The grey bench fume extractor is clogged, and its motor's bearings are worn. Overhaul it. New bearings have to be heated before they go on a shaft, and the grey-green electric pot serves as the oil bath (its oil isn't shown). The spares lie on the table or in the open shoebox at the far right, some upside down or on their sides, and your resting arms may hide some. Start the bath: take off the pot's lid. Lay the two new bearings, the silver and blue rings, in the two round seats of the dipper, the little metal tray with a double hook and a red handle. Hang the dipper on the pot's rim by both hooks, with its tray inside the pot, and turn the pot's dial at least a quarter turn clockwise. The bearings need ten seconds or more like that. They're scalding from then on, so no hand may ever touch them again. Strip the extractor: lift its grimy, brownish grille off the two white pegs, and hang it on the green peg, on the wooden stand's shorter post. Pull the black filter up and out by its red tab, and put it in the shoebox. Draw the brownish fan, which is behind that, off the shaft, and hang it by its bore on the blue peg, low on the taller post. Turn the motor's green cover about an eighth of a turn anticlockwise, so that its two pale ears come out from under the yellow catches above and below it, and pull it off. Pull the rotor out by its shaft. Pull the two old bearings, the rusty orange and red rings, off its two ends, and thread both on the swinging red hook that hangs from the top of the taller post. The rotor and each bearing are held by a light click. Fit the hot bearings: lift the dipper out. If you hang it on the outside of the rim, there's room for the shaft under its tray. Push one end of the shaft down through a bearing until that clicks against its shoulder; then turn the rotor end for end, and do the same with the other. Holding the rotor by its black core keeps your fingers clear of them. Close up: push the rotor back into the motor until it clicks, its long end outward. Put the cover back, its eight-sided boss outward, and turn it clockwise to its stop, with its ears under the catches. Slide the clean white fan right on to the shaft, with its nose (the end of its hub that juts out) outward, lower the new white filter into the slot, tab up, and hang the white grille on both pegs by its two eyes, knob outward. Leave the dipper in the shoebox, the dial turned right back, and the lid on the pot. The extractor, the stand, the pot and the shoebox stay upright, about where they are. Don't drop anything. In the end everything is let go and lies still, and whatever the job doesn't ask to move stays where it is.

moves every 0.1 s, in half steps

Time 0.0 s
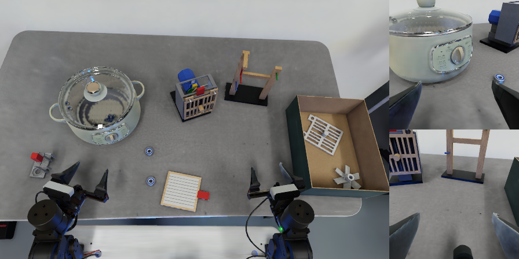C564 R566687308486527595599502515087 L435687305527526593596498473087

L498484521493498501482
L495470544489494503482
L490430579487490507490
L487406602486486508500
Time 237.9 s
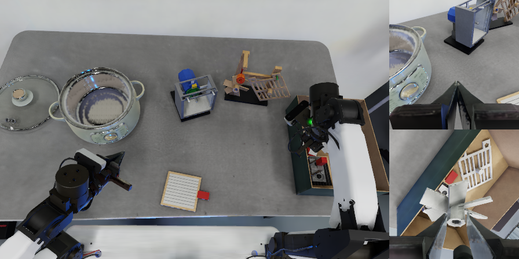C564 R596664322541589518572456554023 L460670310542547578587501452000

R375490546560508519490
R375494549560506525490
R375502549557504531490
R373504550557504533490
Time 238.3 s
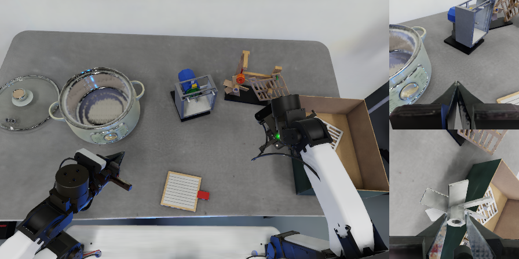C564 R572667329528584546578452539023 L460670310542547578587501452000

R373512550553502540490
R375514552552500545490
R377518552547500549490
R375518552544498552490
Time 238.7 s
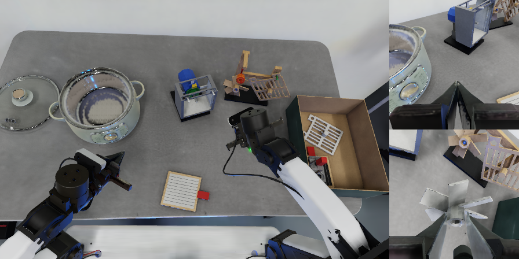C564 R549675336507574567588464531023 L460670310542547578587501452000

R376522550542494554490
R375526549537492556490
R380524546532490556490
R385518545527490557490
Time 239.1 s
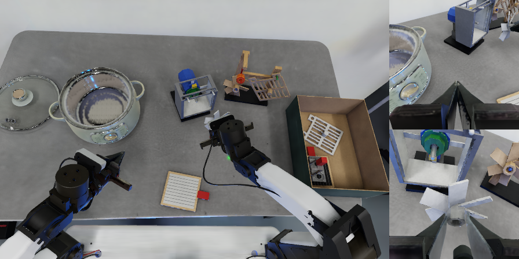C564 R527686343482560578594487532023 L460670310542547578587501452000

R413504542520492544490
R437490541516496531490
R462480545512500519490
R472476549508500511490
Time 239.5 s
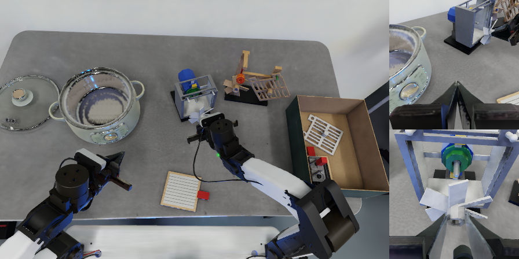C564 R517689350471552580594499535023 L460670310542547578587501452000

R481474544507500507490
R485478537506502506490
R493482524506502503490
R496484513
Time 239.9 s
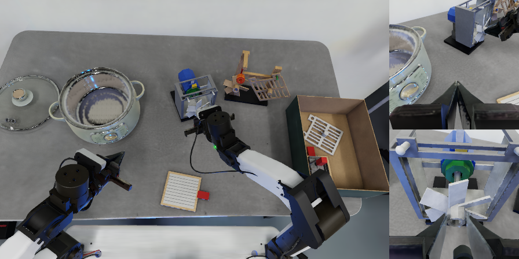C564 R515689355470552580594500535022 L460670310542547578587501452000

R497478508507502504490
R497478508507502504490
R498478510507502504490
R497476508507502504490
R497478508507502504490
R497480508507502504490
R497480508506500503490
R497482508506500503490
R497484506506500503490
R499488504
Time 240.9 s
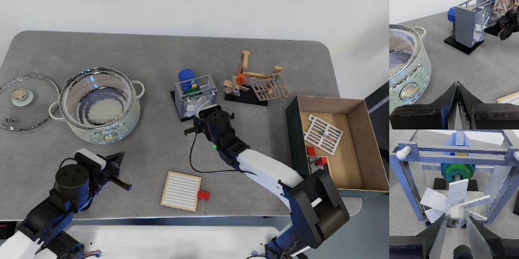C564 R515688356470551580594500535022 L460670310542547578587501452000

R499490504
R500494503
R503510494
R506532486489500494490
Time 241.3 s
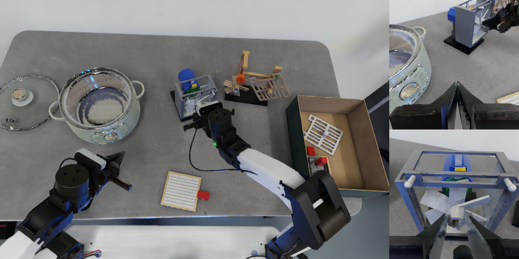C564 R514683358468546583594502535022 L460670310542547578587501452000

R506530489490500496490
R503520492493500496490
R501512496
R500508497
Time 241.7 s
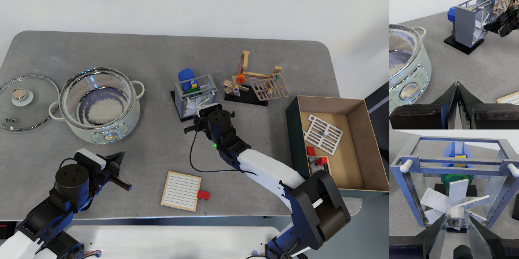C564 R515686356469549582594501535022 L460670310542547578587501452000

hold
hold
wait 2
R500498503506502503490
R500498503514502506490
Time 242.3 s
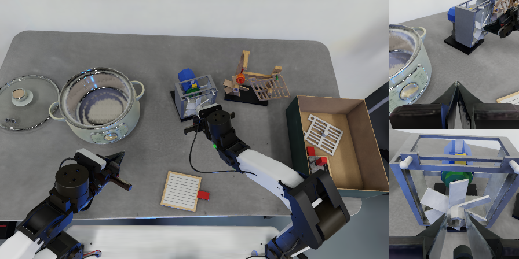C564 R515686356470548582594501534022 L460670310542547578587501452000

R499494504518502507490
R497488506520502509490
R497488506514502506490
R499490504508500503490
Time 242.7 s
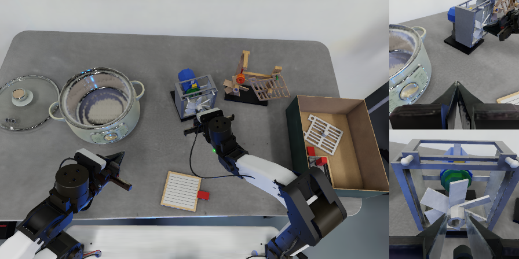C564 R514686357469540586594502533022 L460670310542547578587501452000

R499492504
R500496503
hold
R500496503
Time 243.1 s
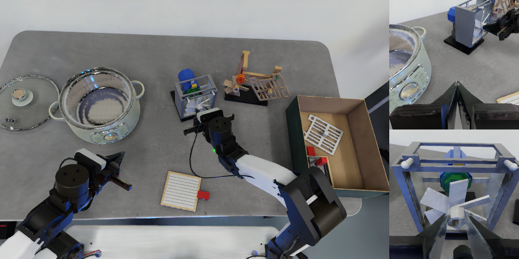C564 R514686357469539587594502533022 L460670310542547578587501452000

hold
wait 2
R497498503
R496498507
R494498511
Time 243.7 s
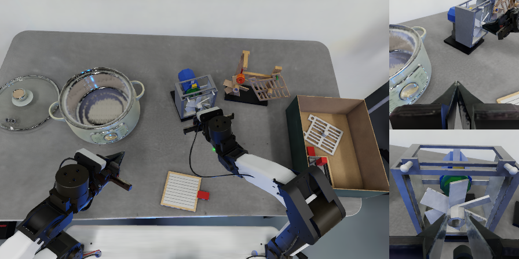C564 R514685358469538587594502533022 L460670310542547578587501452000

R494500514
R494500514
R494502514
R494502514
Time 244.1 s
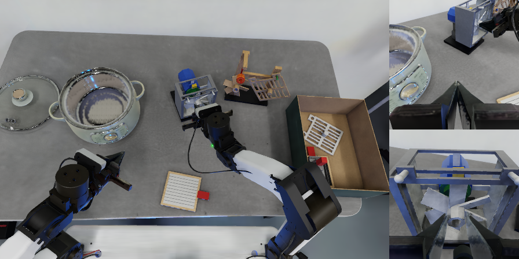C564 R513685361469538587595502533022 L460670310542547578587501452000

R494502514
R494502514
R493502513
R494502511
